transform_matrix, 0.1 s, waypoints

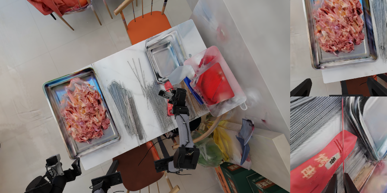R 483 -393 48, 52 -13 -85, 70 -50 51, 12. L 275 271 314, 44 -1 -90, -1 -100 1, 92. Camera 454 -176 1031, 5 -2 -100, -27 -96 0
right matrix: 0.489 0.704 0.515 0.483 0.857 -0.497 -0.134 -0.393 0.162 0.507 -0.847 0.048; gripper: 0.012
left matrix: 0.896 -0.011 0.444 0.275 -0.006 -1.000 -0.012 0.271 0.444 0.008 -0.896 0.314; gripper: 0.092

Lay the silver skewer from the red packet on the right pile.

right matrix: 0.458 0.702 0.545 0.483 0.871 -0.477 -0.116 -0.404 0.179 0.528 -0.830 0.048; gripper: 0.013
